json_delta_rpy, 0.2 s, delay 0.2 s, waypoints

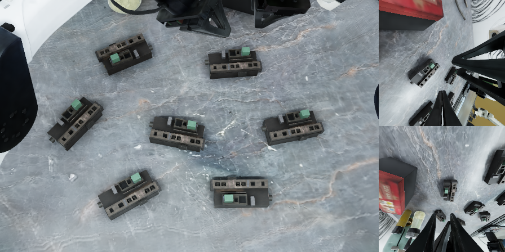R 417 -119 129, 2 21 -98, -100 -8 -3, 28. L 394 -60 119, -11 -69 -72, -38 -64 67, 0. Camera -5 -1 701, 37 -1 -93, 0 -100 1

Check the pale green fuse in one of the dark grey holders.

{"right": {"position": {"x": -9.1, "y": -0.7, "z": -4.0}, "rotation": {"roll": -0.6, "pitch": 2.7, "yaw": 0.2}, "grip": 0.29}, "left": {"position": {"x": -4.4, "y": -2.2, "z": 1.2}, "rotation": {"roll": -0.3, "pitch": 1.0, "yaw": -0.9}}}
